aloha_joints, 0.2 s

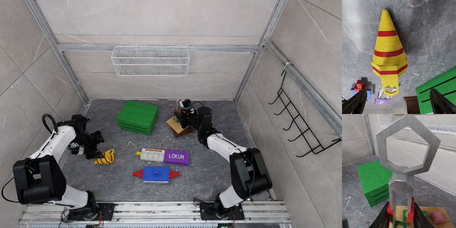R joints 17 88 51 24 -24 -7, 428 -106 228, 74 64 -21, 66 -75 2, 29. L joints 11 85 62 -64 19 -93, 272 300 110, 12 -31 -94, 97 23 5, 88. Camera -138 -54 877, 65 -1 -76, -1 -100 1
[0.185, 1.488, 1.091, -1.123, 0.328, -1.623, 0.96, 0.298, 1.542, 0.883, 0.427, -0.421, -0.116, 0.31]

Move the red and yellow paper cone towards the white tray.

[0.188, 1.458, 1.085, -1.174, 0.331, -1.234, 0.96, 0.363, 1.515, 0.891, 0.407, -0.508, -0.138, 0.19]
